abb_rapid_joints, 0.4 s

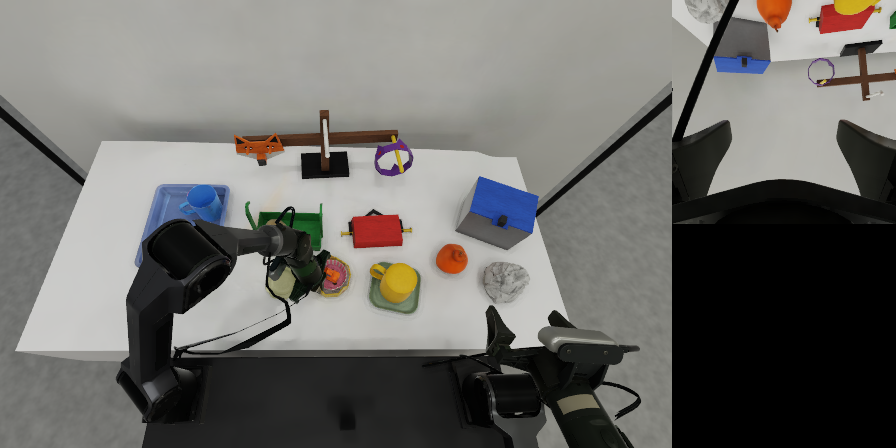R joints -4 1 -30 -3 60 5, 109 -310 322, 89 0 -45, 4 100 7, 99. L joints -41 123 -63 -22 34 -79, 232 41 39, -15 -21 -97, -85 53 1, 3. Camera -4 5 859, 46 -1 -89, 2 -100 2
T_ROB_R: MoveAbsJ [-3.8,1.2,-29.5,-2.9,60.1,4.7], vmax, fine, tool0;
T_ROB_R: g_MoveTo 99.4;
T_ROB_L: MoveAbsJ [-41.4,123.3,-62.8,-22.3,33.7,-79.4], vmax, fine, tool0;
T_ROB_L: g_MoveTo 2.5;

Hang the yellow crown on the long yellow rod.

T_ROB_L: MoveAbsJ [-41.9,119.3,-63.4,-20.2,37.5,-82.0], vmax, fine, tool0;
T_ROB_L: g_MoveTo 0.0;
